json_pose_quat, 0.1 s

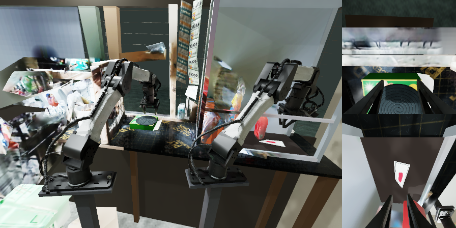R 199 -632 109, 8 5 -100, -97 24 -6, 29. L 499 13 49, 29 -6 -96, -23 -97 0, 66. Camera -415 -2 407, 92 -12 -37, -11 -99 5
{"right": {"position": [0.199, -0.632, 0.109], "rotation": [0.047, -0.617, 0.786, -0.004], "gripper": 0.029}, "left": {"position": [0.499, 0.013, 0.049], "rotation": [0.015, 0.982, -0.113, 0.149], "gripper": 0.066}}

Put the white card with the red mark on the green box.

{"right": {"position": [0.201, -0.634, 0.105], "rotation": [0.044, -0.615, 0.787, -0.005]}, "left": {"position": [0.498, 0.014, 0.047], "rotation": [0.014, 0.983, -0.115, 0.145]}}
